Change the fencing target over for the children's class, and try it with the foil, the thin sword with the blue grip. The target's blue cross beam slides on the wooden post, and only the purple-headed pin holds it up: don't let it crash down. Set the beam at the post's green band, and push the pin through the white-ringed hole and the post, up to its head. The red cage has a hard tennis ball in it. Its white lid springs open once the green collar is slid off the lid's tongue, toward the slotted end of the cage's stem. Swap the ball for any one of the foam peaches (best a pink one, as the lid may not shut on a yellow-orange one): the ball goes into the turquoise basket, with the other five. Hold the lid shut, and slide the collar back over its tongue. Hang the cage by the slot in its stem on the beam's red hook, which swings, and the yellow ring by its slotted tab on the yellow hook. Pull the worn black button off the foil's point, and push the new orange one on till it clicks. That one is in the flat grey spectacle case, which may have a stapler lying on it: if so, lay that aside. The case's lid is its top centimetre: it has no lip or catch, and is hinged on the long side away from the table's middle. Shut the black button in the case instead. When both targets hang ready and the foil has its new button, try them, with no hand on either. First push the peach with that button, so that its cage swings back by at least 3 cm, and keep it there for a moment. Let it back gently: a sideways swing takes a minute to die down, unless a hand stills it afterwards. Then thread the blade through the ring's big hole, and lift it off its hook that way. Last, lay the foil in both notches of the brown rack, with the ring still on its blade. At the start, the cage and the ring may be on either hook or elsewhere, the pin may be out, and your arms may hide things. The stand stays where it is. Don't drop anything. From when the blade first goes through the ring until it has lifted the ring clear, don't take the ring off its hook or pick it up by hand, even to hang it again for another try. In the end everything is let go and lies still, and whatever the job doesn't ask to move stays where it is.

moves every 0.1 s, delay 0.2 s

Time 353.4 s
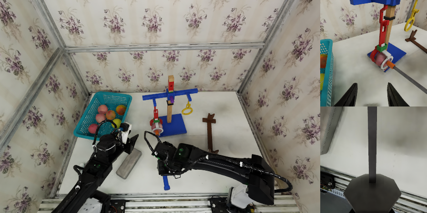C551 R505704308471596504595528513020 L469681349547535581587499451045

R510506484500502497490
R511506481500502497490
R512506480500502497490
R512503483499500497490
R512501488497498496490
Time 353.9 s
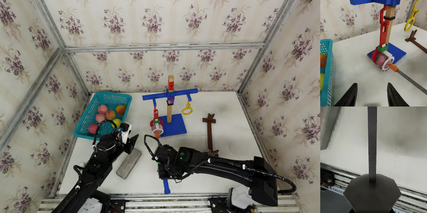C551 R505704304471596503595528513020 L469681349547535581587499451045

R511502492497499496490
R511503493497499496490
R509502493498499496490
R508502494499499497490
R507502494499499497490
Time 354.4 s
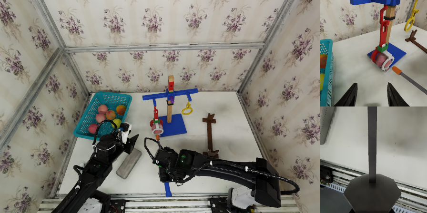C551 R507703301472596502595528513020 L469681349547535581587499451045

R507501495
R506501496
R505501496
R503500497
R502500498
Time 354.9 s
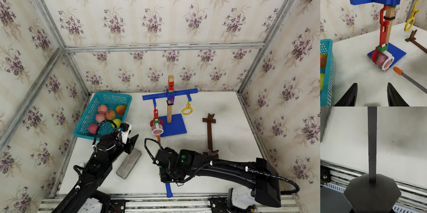C551 R508704301474597501596526513020 L469681349547535581587499451045

R501501498
R501502499
R501502499
R501502500
R501502500
R501502500
R501502500
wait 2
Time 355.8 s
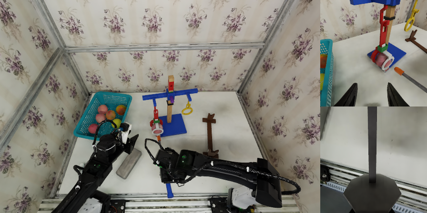C551 R508703300474597501596525513020 L469681349547535581587499451045

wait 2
R515499498503500499490
R531498497505499498490
R555495498508498498490
R570491503510496497490
R579489510511495498490
